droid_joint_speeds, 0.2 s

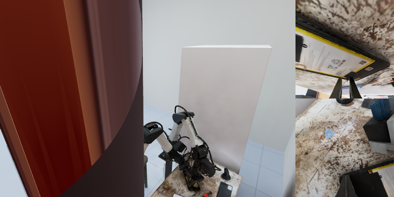R joints 71 114 54 10 27 31, 219 167 22, 62 39 -68, 51 -86 -3, 0. L joints -24 107 62 -43 19 -101, 273 50 23, -9 -32 -94, 97 -23 -2, 12. Camera 530 -649 874, -62 70 -36, 75 66 0

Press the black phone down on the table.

[0.00, 0.00, 0.00, 0.00, 0.00, 0.00, 1.00, -0.30, -0.03, 0.20, -0.22, -0.54, -0.29, 0.87]
